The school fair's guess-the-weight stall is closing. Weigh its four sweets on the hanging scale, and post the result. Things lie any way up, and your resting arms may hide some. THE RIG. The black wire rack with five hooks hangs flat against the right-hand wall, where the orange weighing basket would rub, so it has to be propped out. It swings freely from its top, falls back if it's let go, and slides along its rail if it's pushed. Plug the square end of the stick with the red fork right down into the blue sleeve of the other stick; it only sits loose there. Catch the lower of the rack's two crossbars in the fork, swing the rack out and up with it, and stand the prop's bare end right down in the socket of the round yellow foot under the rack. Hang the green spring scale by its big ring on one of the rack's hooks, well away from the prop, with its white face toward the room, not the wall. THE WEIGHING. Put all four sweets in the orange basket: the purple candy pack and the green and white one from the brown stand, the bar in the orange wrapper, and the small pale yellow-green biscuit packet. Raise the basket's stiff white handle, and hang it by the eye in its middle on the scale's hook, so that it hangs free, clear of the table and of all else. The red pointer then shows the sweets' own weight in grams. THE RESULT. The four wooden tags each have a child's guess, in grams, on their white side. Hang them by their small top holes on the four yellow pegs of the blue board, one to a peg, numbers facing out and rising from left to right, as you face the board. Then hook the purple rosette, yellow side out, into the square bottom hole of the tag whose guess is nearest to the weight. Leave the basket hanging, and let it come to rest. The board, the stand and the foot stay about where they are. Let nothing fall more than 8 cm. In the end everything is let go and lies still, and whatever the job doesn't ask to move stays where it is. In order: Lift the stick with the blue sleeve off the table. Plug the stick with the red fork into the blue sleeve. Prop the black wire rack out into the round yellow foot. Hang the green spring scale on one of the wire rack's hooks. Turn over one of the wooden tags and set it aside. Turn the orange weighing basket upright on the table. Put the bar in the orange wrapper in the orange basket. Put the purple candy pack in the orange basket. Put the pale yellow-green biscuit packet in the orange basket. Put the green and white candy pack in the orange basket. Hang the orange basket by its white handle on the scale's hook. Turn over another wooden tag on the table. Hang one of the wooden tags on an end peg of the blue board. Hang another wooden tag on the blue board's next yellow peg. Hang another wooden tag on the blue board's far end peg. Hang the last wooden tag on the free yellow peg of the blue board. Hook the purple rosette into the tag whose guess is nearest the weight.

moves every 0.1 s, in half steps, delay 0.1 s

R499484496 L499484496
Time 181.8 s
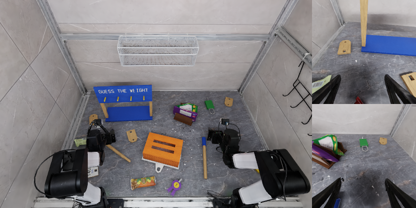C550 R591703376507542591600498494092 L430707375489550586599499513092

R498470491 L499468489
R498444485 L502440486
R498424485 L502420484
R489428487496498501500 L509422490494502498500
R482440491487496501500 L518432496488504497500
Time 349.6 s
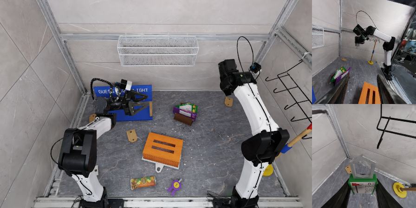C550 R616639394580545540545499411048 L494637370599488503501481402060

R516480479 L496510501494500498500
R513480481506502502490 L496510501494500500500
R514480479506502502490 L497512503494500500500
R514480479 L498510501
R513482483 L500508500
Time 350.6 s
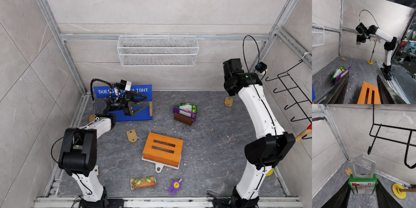C550 R618635391580544540544502410048 L493638370599488503501479402060

R499506504
R499504504
R499504504
R499504504
R499504502
R499504502
R505504503
R513502506
R519502505
R522502504
R515504504
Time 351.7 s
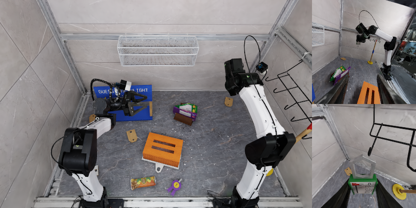C550 R621636392580544540544501410048 L493638370599488503501479402060

R514500504
R514496504
R514494502
R509494498
R502494499
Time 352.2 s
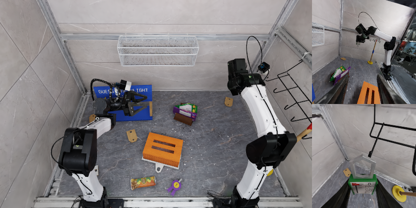C550 R623637393580545540544500410048 L493638370599488503501479402060

R501494498
R501492496
R501492496
R501492496
R502490494
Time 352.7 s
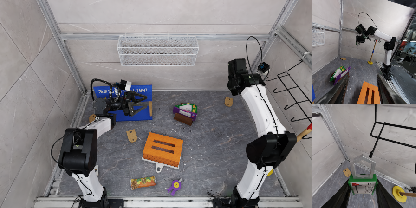C550 R623637393580545540545500411048 L493638370599488503501479402060

R502490494
R502490494
R501494496
hold
hold
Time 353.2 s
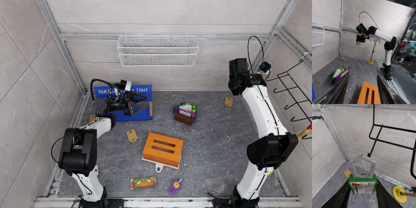C550 R623636393580544541545502411048 L493638370599488503501479402060

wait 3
R508500500
R518500501
R516500500
R516496500
R512494501
R515494500
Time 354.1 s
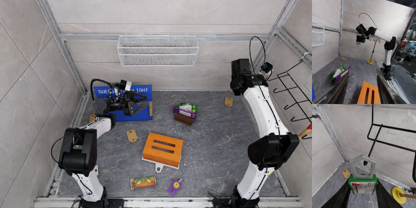C550 R626636393580545540545500410048 L493638370599488503501479402060

R521494499
R527494501
R531494500
R518496501
R501496504
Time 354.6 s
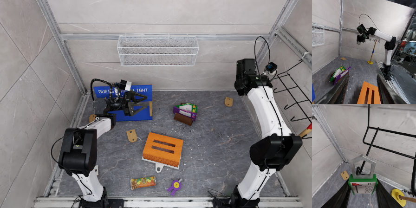C550 R631636392581545539543500410048 L493638370599488503501479402060

R495494503
R495494503
R495494503
R495494503
R496494501
R496494501
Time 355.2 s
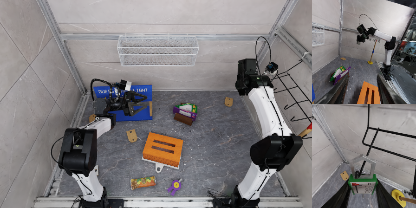C550 R631636392580545539544501410048 L493638370599488503501479402060

R496496501
R496498501
R496498501
hold
hold
hold
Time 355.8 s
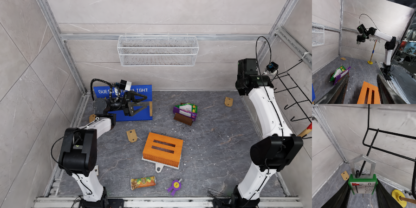C550 R631636392580544540544501410048 L493638370599488503501479402060

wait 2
R502502501501500498490
R501504502502500494490
R503508503504500493490
R503512503502500492490
R505508505504502491490
R507504506505502489490
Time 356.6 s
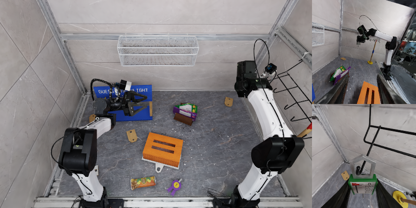C550 R630638393580543542546501411048 L493638370599488503501479402060

R509504504505504489490
R510502501506506487490
R512500501507506487490
R513502499506506487490
R513500499506506487490
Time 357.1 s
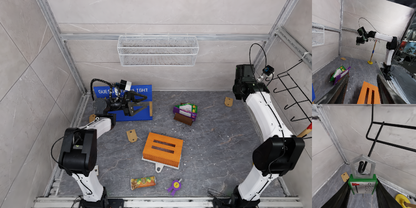C550 R631640394581539543547501411048 L493638370599488503501479402060

R513498499507506487490
R513498499507506487490
R511498499507506489490
R511498499505506489490
R511498499505506489490
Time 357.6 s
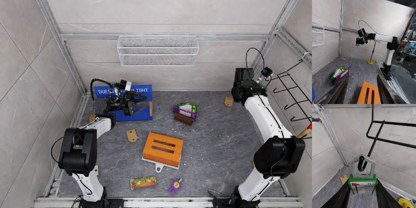C550 R631641394583534544547502412048 L493638370599488503501479402060

R511500497505506489490
R511500497505506489490
R511498497507506489490
R511498497507506489490
R511500499505506489490
